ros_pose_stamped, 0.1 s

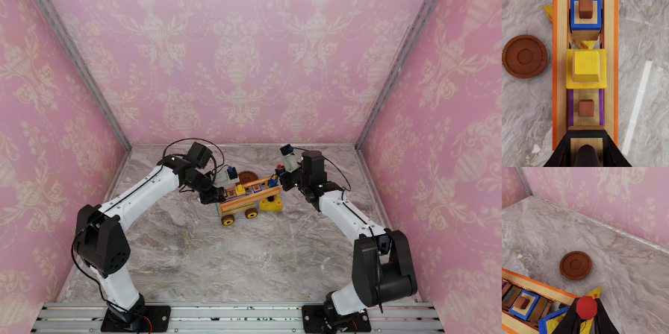R 431 -152 200, 71 51 -48, 58 -82 -1, 14. L 350 55 158, 15 -47 -87, -95 -31 0, 31. Camera -114 -57 872, 64 1 -77, 0 -100 -1
right_pose: {position: {x: 0.4311, y: -0.1525, z: 0.2004}, orientation: {x: -0.822, y: -0.258, z: -0.483, w: 0.157}}
right_gripper: {position: 0.0143}
left_pose: {position: {x: 0.3504, y: 0.0551, z: 0.1583}, orientation: {x: 0.781, y: -0.569, z: 0.206, w: 0.151}}
left_gripper: {position: 0.0310}

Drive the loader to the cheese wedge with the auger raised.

right_pose: {position: {x: 0.4329, y: -0.1485, z: 0.2011}, orientation: {x: -0.825, y: -0.261, z: -0.477, w: 0.153}}
right_gripper: {position: 0.0000}
left_pose: {position: {x: 0.3502, y: 0.0559, z: 0.1544}, orientation: {x: 0.791, y: -0.560, z: 0.200, w: 0.144}}
left_gripper: {position: 0.0250}
